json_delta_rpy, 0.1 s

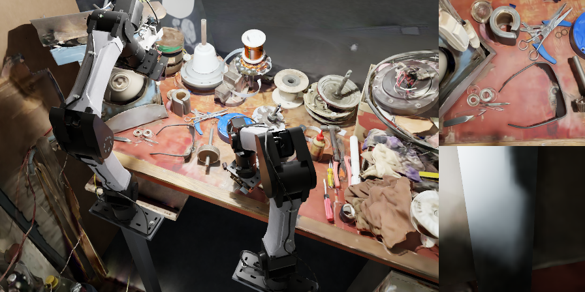R 231 -54 28, 9 -6 -99, -31 -95 3, 25. L 276 279 321, 49 2 -87, 0 -100 -2, 92. Camera -400 -253 999, 58 27 -77, 43 -90 0

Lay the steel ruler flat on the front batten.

{"right": {"position": {"x": -0.2, "y": -0.4, "z": 13.8}, "grip": 0.00}}
